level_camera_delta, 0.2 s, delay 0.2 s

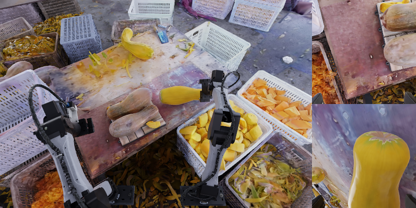R 256 812 647, -22 78 58, 2 60 -80, 93. L -350 654 316, -10 89 44, 96 -3 28, 93. Camera 927, -2 83 56, 100 3 0

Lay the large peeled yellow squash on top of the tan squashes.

R493558519492501502500 L500500500500500500501
